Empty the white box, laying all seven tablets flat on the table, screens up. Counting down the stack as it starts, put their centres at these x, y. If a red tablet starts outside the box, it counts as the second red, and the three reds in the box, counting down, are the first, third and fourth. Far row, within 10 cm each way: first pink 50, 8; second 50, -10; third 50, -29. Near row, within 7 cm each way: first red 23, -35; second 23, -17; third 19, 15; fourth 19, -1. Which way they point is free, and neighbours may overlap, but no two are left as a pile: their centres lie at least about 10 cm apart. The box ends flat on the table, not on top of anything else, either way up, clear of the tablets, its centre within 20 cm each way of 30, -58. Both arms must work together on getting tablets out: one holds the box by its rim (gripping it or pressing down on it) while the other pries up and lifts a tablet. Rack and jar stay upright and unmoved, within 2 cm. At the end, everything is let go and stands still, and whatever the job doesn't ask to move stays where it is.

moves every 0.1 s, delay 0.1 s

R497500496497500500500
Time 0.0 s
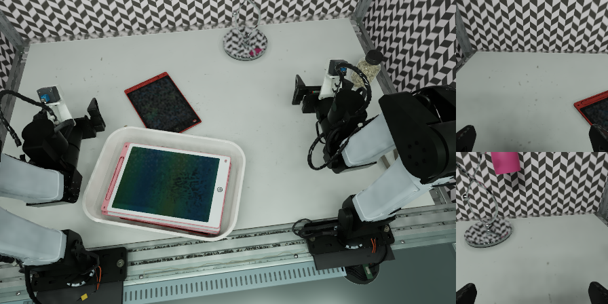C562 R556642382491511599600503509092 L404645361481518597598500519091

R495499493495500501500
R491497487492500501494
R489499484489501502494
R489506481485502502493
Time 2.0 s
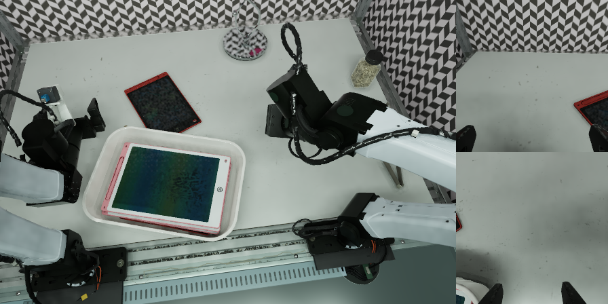C562 R528641345485579559599517502047 L404645361481518597598500519091

R492509464478505501500
R489508461477505501500
R489505468482503501500
R487505466481503501500
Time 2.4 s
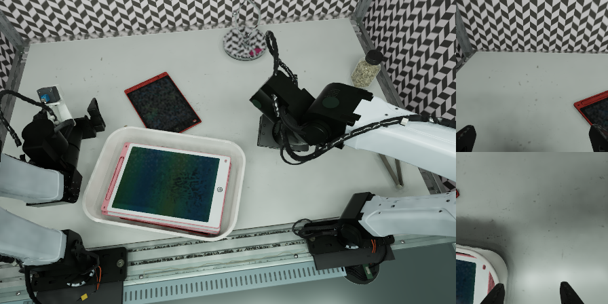C562 R522643333485591539598518496046 L404645361481518597598500519091

R487506465480504501500
R488504469482503501500
R489504471483503501500
R491503473484503500500
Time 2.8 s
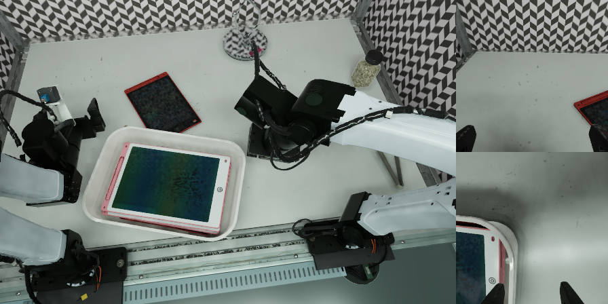C562 R518644326484595526598519492046 L404645361481518597598500519091

R491503474485502500500
R492502477487501500500
R495502480489501499500
R497500485492501499500
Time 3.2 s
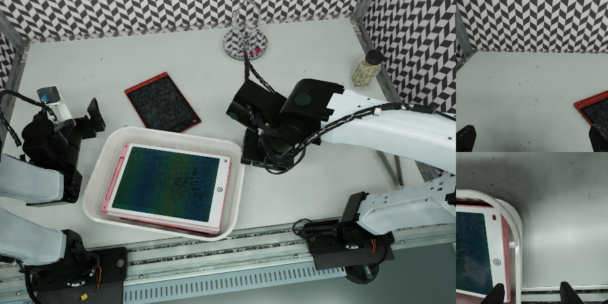C562 R515646320483598513598519488046 L404645361481518597598500519091

R498500488493501499500
R498500488494501499500
R498500488494501498500
R497500487494501498500
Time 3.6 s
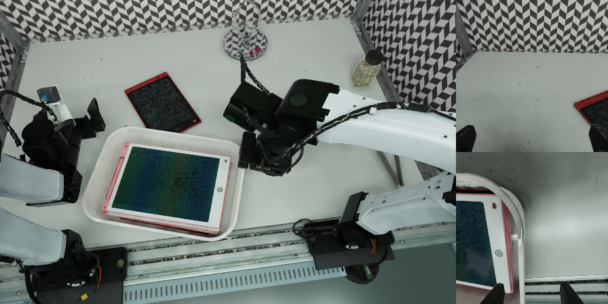C562 R513646316482598507597519487046 L404645361481518597598500519091

R498500488494501498500
R500500491495501498500
R501500493496501498500
R502499495497500498500
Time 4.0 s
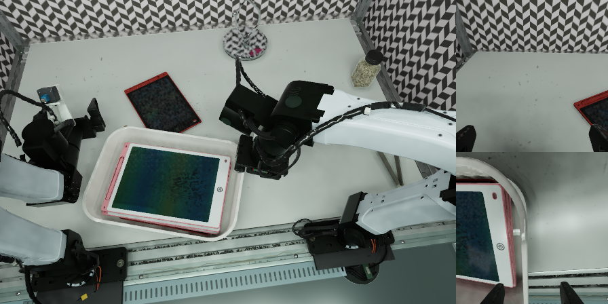C562 R512646315481598504597519486046 L404645361481518597598500519091

R503499496498500498500
R503499496498500498500
R503499497498500497500
R503499497498500497500
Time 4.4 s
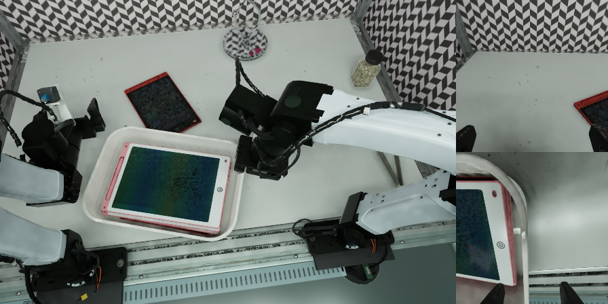C562 R512646314481598503597519485046 L404645361481518597598500519091

R503499497499500497500
R504499497
R504499497
R504499497
R504499497
R504499497
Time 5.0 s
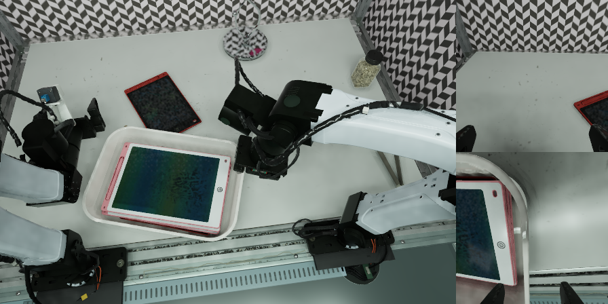C562 R512646314481598503597519485046 L404645361481518597598500519091

R503499497
R503500498
R502500500
hold
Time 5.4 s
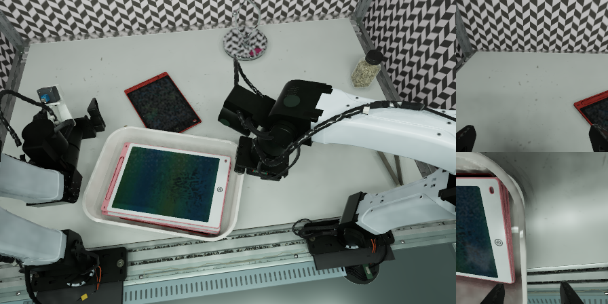C562 R512646313483599502597517486046 L404645361481518597598500519091

hold
hold
R496505497
R490510493
R485519491
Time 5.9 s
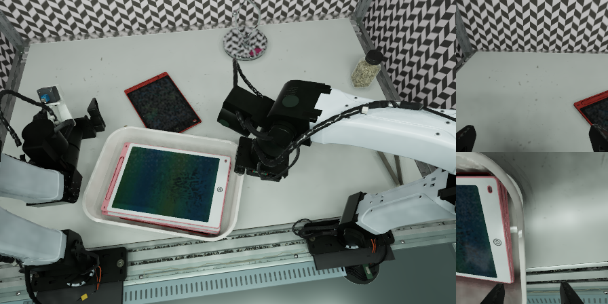C562 R512646312484599502598516486046 L404645361481518597598500519091

R484525492
R489524496
R492523498501502501495
R493520501501502501495
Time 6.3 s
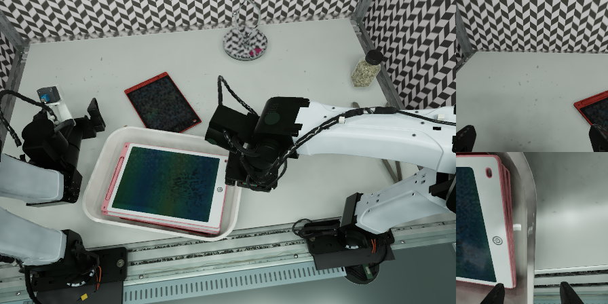C562 R507653309484599501598516486043 L404645361481518597598500519091

R494520501
R495519501
R497517500
R499512500
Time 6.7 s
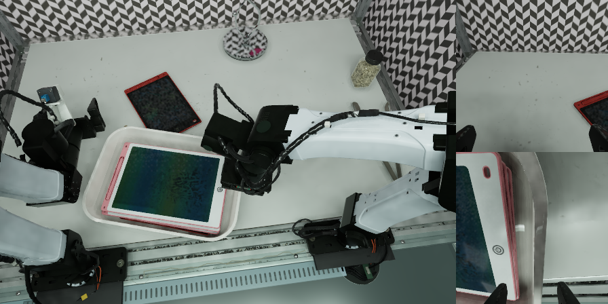C562 R505657309484599501598516485041 L404645361481518597598500519091

R500511500
R500512501
R501515500
R502515500
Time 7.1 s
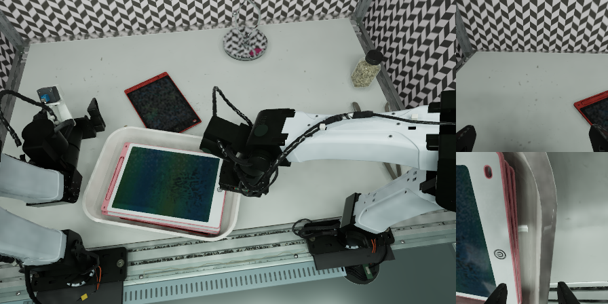C562 R504659309483599501597517485041 L404645361481518597598500519091

R502512500501500499480
R502508500501500500480
R502507500501500500489
R502506500
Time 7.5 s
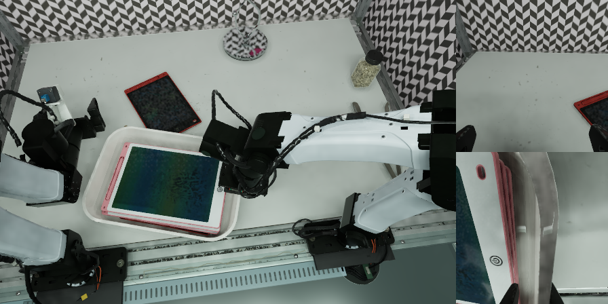C562 R504661309483599501597517485022 L404645361481518597598500519091

R502505500
R502505500
R502505500501500500480
R502505500501500500480
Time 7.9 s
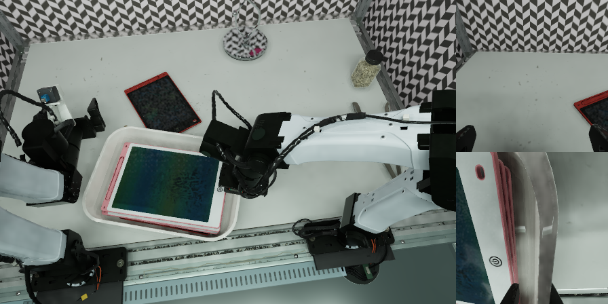C562 R506662309485599501598515485008 L404645361481518597598500519091

R497503501501499502493
R500504500501499500493
R501504500501499500493
R501504500
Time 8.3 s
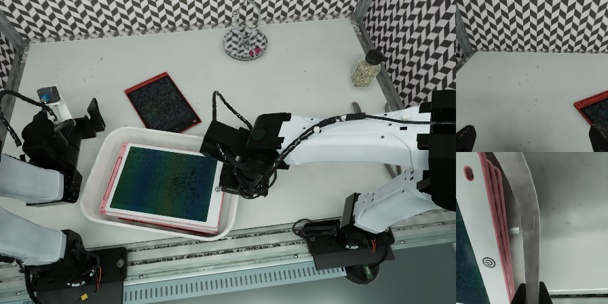C562 R505662309484599501597517484009 L404645361481518597598500519091

R501504500
R501504500
R501503500
R501503500
R501503500
R501503500
R501504500
R501503500
R501503500
R515506496498496495493
R530508492496494489493
R543510487494491484493
R556512483492489479493
R565511489493486479493
R574511496495486479493
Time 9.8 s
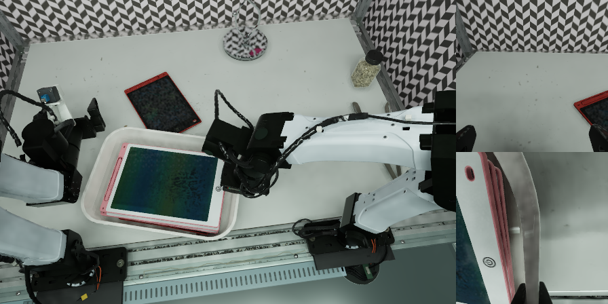C562 R506662310482598501598518487008 L404645361481518597598500519091

R582510501496484480493
R574510497496487479494
R575509499496487479494
R567509497497489479494
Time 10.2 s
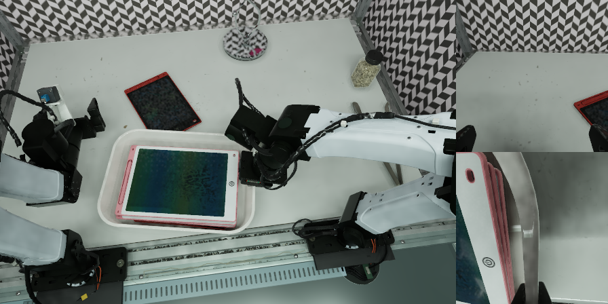C562 R514662314481598501598519495008 L404645361481518597598500519091

R573508501497488480494 L503499502497501500500
R579507504498489481494 L507499505495502501500
R572507501498490481494 L507497505496502501500
R572506501498490481494 L511493510494504501500
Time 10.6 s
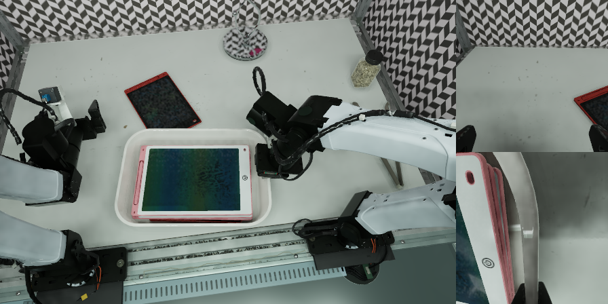C562 R526661320481598500598519501008 L405646361482522596598500518091

R570506504499490482494 L515494512490505502500
R564506501499491483494 L514494511491505502500
R566505502499492483494 L516497510488506503500
R566504504500492484494 L517505509484506503500
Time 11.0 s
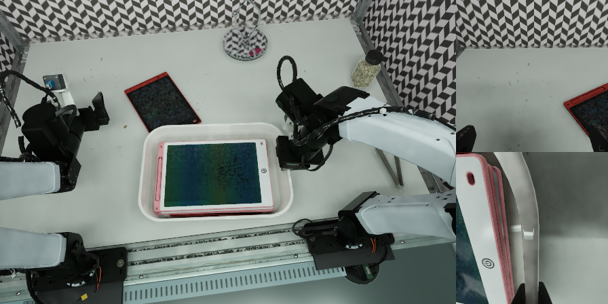C562 R536661325481598500598519505008 L409643365487528595599502513091

R562504504500492484494 L517504508485506503500
R563503505501492484494 L518500509485507503500
R562502507501492485494 L520501509483507504500
R560502507501493485494 L519500509485507504500
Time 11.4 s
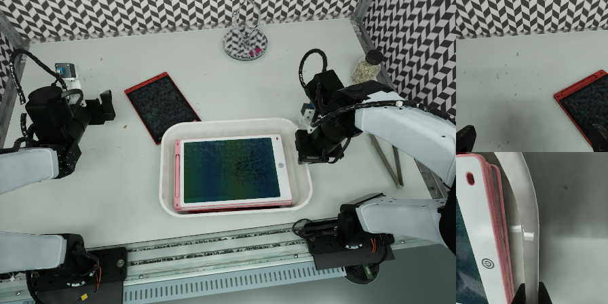C562 R548661329481598500598519507008 L414644369492542590600504507091

R560501510502493484494 L521501509484508504500
R561501512502492484494 L520507508481508504500
R560500513502492484494 L520509508481508504500
R564500514503493483494 L521509508481508504500
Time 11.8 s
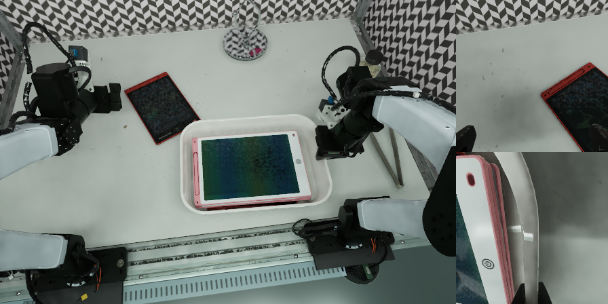C562 R560661332480598500598520509008 L420642374497554584600507499091

R566500515503493483494 L522511506480508503500
R565499515503494483494 L521510506481508503500
R567499516503494482494 L522509505481509503500
R569499516503494482494 L523510505481510503500
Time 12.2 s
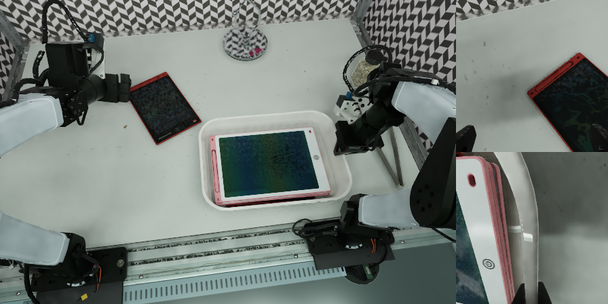C562 R571661336479598500597521510008 L426643378501567574599508491091

R569499516503495481494 L522509504482509503500
R572499516504495481494 L523510504481510503500
R574498515504495480494 L524510503480510503500
R573498515504495480494 L522509503481509502500
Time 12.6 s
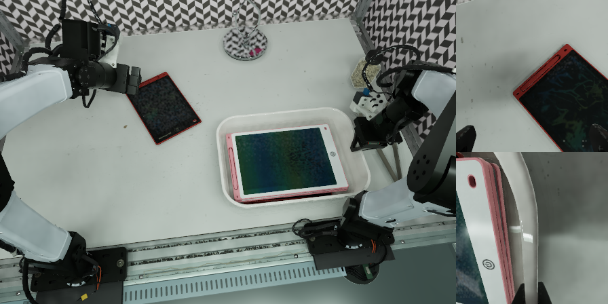C562 R582661338479598500597521511008 L432645383505578562598507482091

R569498515503495480494 L525511503479510502500
R566498515503495480494 L527514502477511503500
R556498513503496480494 L528515503476512503500
R548498511504497480494 L528516500475512503500
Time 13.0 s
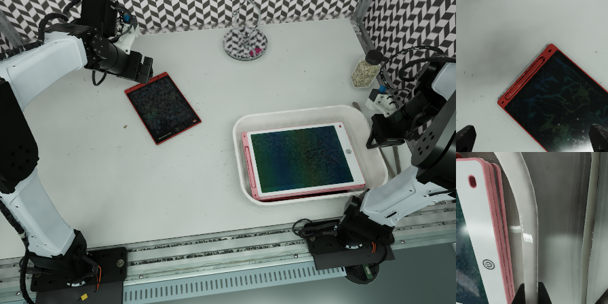C562 R591661340479598499597521513007 L438646389508586550597505474091

R542498510504497480494 L521515493478510503500
R541498510504497480494 L515513489481508502500
R531500505501498485494 L508510484486506502500
R522501501500498489494 L504507485490504501500
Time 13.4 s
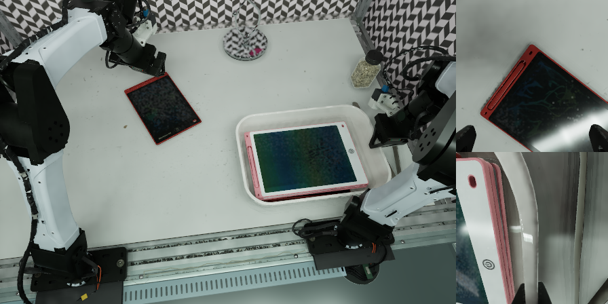C562 R592661340479598499597521513007 L444649392510593534594502466091

R521501500500499489494 L503505488493503501500
R515502497498499492494 L504503492495503500500
R510503494497499495494 L505502494497503500500
R506503492496500497494 L505502496497502500500
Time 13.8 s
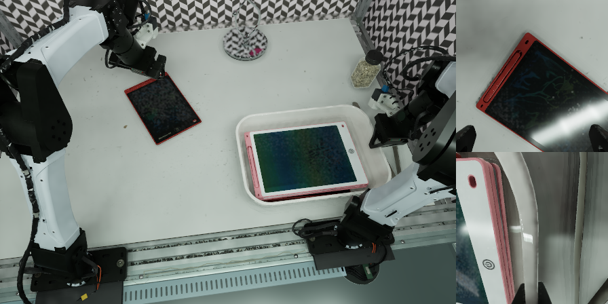C562 R592661340479598499597521513007 L444650390510595530594501465091

R503504490496500498494 L505502496497502500500
R502504490496500499494 L505502496497502500500
R501505489495500499494 L505502496498502500500
R499507487494500500494 L504503496498502500500
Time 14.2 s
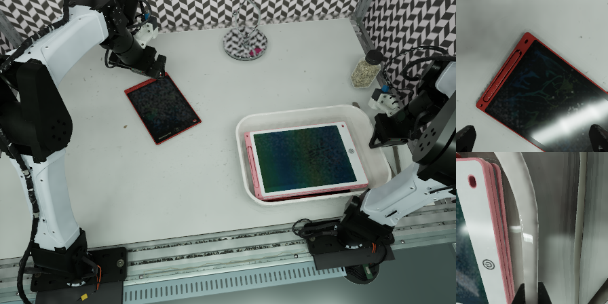C562 R592661340479598499597521513007 L444650390510595529594501465091

R498507487494500501494 L504503496498502500500
R497508485493500502494 L504503497497502500500
R495509483492500503494 L504503497498502500500
R495509483492500503494 L504503497498502500500
R495509483492500503494 L504503497498502500500
R495509482492500503494 L504503497498502500500
R495509483492500503494 L504503497498502500500
R495509482492500503494 L504503497498502500500
R494509483492500503494 L503502497
R495509483492500503494 L502501498
R495509483492500503494
R495509482492500503494
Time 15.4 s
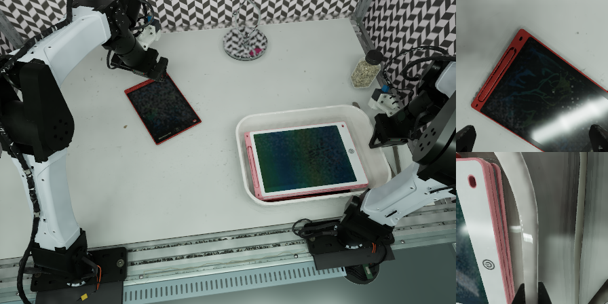C562 R592661340479598499597521513007 L445651389510596527593501464091

R495509482492500503494
R495509482492500503494
R494509483492500503494
R494509483492500503494
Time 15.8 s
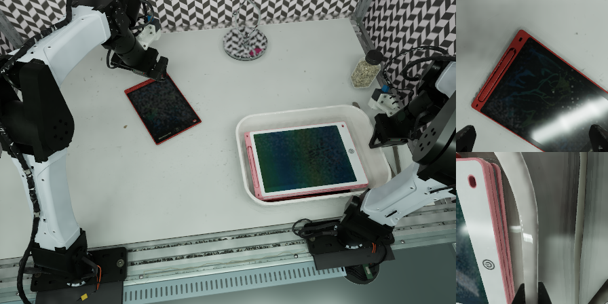C562 R592661340479598499597521513007 L446650389510596527593500463091

R495509483492500503494
R495509482492500503494 L503507509
R495509482492500503494 L506514519
R495509483492500503494 L510523527
R494509483492500503494 L512530528
R494509483492500503494 L510526522
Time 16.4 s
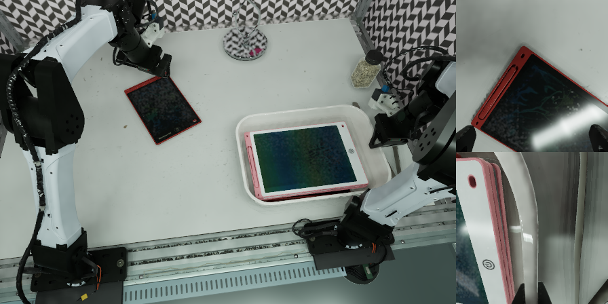C562 R592661340479598499597521513007 L447655396511595528593500463091

R495509482492500503494 L510526521499500500500
R495509482492500503494 L509526521
R495509482492500503494 L508524520
R494509483492500503494 L506525513
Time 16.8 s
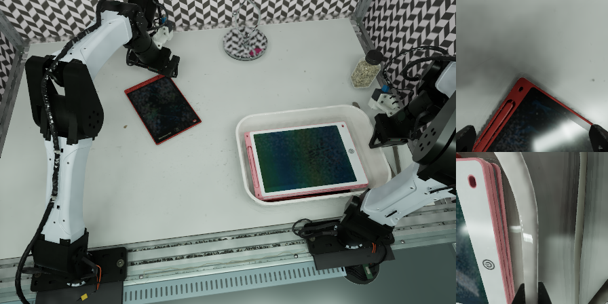C562 R592661340479598499597521513007 L451665405511595528593501462091

R494509483492500503494 L505524508499500500500
R495509483492500503494 L503518505
R495509482492500503494 L502515504
R495509482492500503494 L502513504
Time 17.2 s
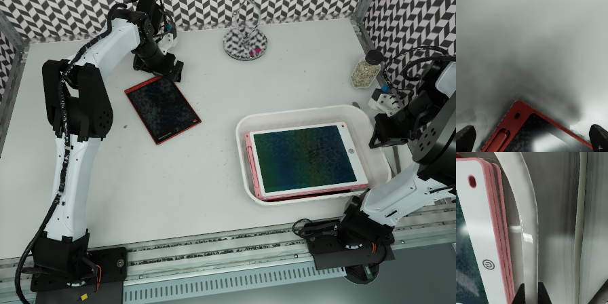C562 R592661340479598499597521513007 L451672407511596526593500462091

R495509482492500503494 L502515503
R494509483492500503494 L500518495498500500500
R494509483492500503494 L498518489495500501500
R495509483492500503494 L499517484494500501500
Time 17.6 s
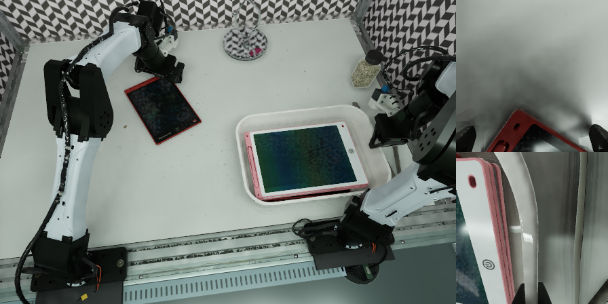C562 R592661340479598499597521513007 L452673407511596527593500462091

R495509482492500503494 L499517480493500501500
R495509482492500503494 L499518475491500501500
R495509483492500503494 L499519469489500501500
R494509483492500503494 L499519466489500502500
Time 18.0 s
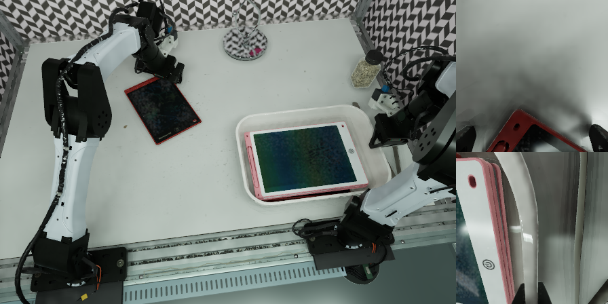C562 R592661340479598499597521513007 L452673407511595529592501462091

R494509483492500503494 L499518463488500502500
R495509483492500503494 L499518461488500502500
R495509482492500503494 L499518462488500502500
R495509482492500503494 L498518462489499502500
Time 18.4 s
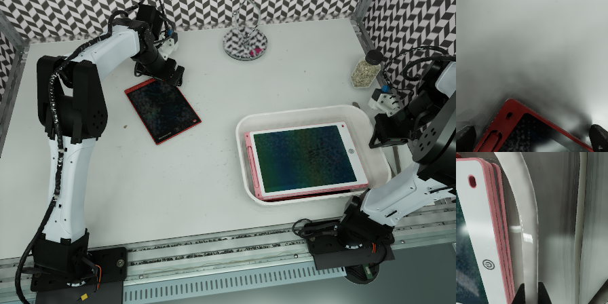C562 R592661340479598499597521513007 L452673404511595529592501461091

R495509483492500503494 L498518464489499502500
R495509483492500503494 L498517459489499502500
R494509483492500503494 L498517455489499502500
R495509483492500503494 L498517444488499502500
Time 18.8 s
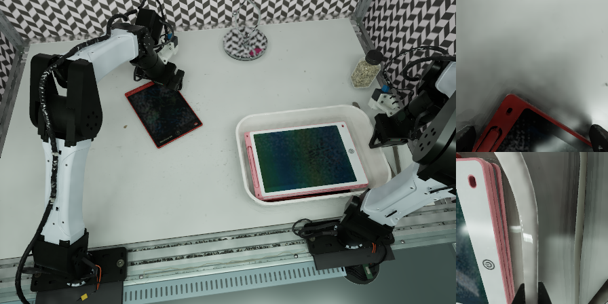C562 R592661340479598499597521513007 L452673400512595529592501460091

R495509482492500503494 L498516437488498502500
R495509482492500503494 L497516433489498502500
R495509483492500503494 L497515432490497501500
R494509483492500503494 L496514444491497501500
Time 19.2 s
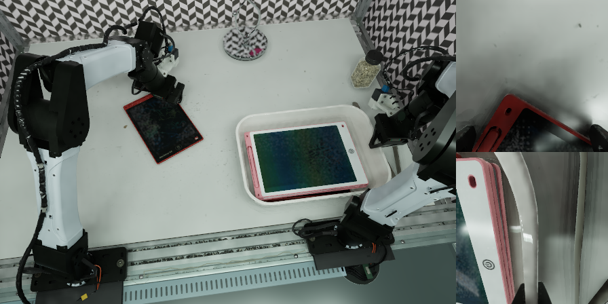C562 R592661340479598499597521513007 L453673385511596527591501459091

R494509483492500503494 L495514445491497501500
R495509482492500503494 L495513444491497501500
R495509482492500503494 L495513445491497501500
R495509482492500503494 L495513441490497502500
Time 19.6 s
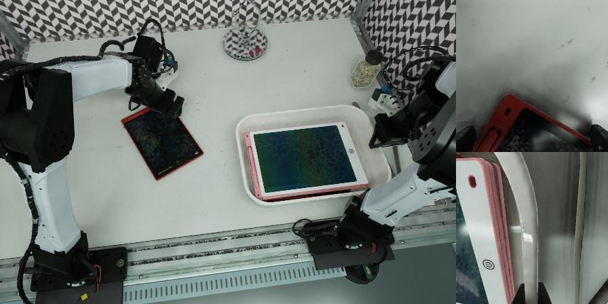C562 R592661340479598499597521513007 L454673374511596527591501459091

R494509483492500503494 L495512440491497501500
R494509483492500503494 L494512445491497502500
R495509482492500503494 L494511444491497502500
R495509482492500503494 L494511447492496502500
